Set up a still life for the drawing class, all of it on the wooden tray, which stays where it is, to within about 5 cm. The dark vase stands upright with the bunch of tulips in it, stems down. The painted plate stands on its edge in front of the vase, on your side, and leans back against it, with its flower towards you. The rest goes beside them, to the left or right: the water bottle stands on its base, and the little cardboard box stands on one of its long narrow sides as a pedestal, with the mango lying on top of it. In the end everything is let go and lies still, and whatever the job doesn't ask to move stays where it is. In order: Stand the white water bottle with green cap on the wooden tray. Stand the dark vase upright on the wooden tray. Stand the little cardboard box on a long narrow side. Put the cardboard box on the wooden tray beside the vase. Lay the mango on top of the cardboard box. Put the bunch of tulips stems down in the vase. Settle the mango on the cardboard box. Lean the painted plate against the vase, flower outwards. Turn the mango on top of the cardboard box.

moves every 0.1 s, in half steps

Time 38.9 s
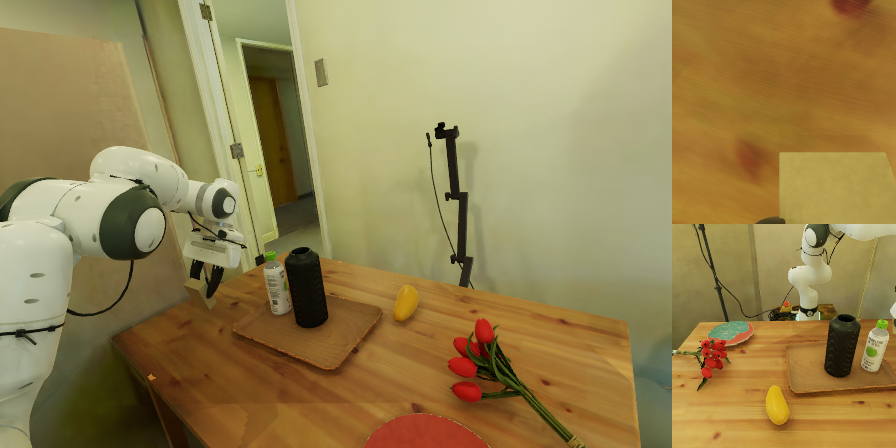C516 R384602454467586461587512453056e401520363

R501536507455522508490
R501532507461518506490
R497522505473512504490
R497514505481508505490
R498504504492504503490
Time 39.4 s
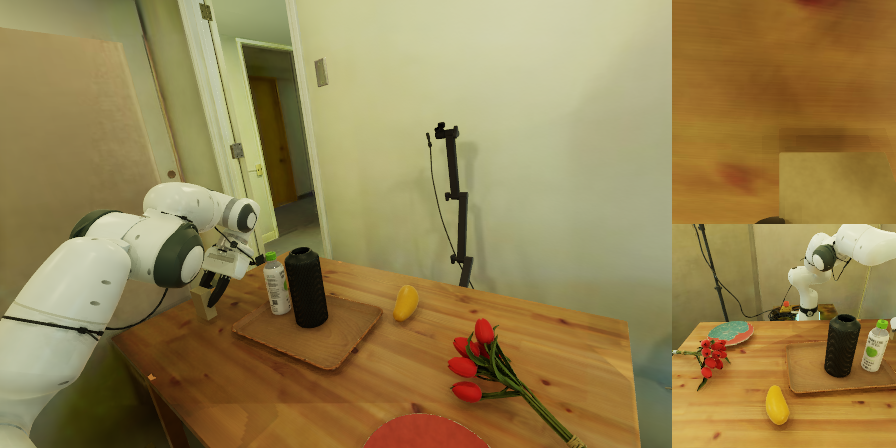C516 R384610455458571444580500440056e405538378

hold
hold
hold
hold
hold
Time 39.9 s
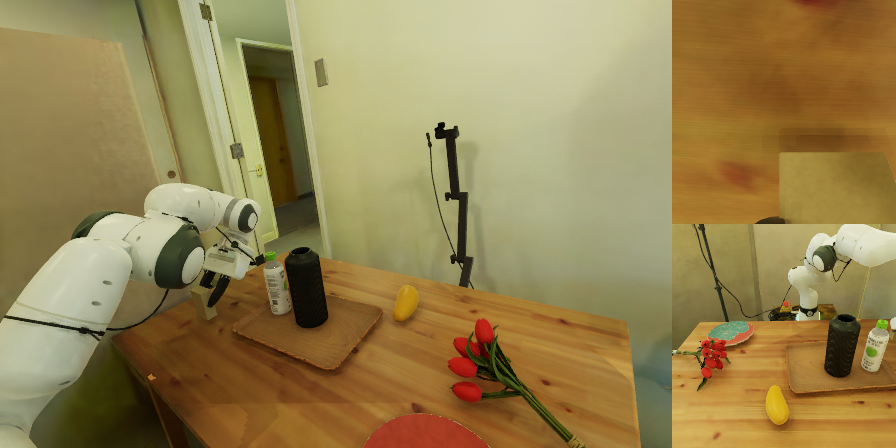C516 R384609455458571444580500440056e405538379

hold
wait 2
R504512505
R506522508502498496490
R505526506
R500518503
